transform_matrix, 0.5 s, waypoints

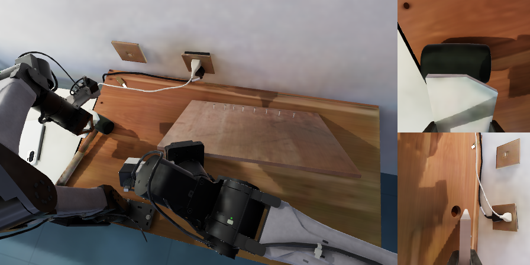R 161 135 236, 56 52 -65, 73 7 68, 9. L 210 459 99, 2 1 -100, -29 -96 -2, 46. Camera 54 7 712, 30 17 -94, 22 -97 -11
right matrix: -0.397 0.728 0.558 0.161 0.852 0.066 0.520 0.135 0.342 0.682 -0.646 0.236; gripper: 0.009
left matrix: 0.957 -0.289 0.020 0.210 -0.289 -0.957 0.011 0.459 0.015 -0.017 -1.000 0.099; gripper: 0.046

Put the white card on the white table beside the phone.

right matrix: -0.311 0.531 0.789 0.108 0.940 0.051 0.336 0.111 0.138 0.846 -0.515 0.121; gripper: 0.005
left matrix: 0.999 -0.045 -0.004 0.153 -0.045 -0.998 -0.034 0.581 -0.002 0.034 -0.999 0.054; gripper: 0.042
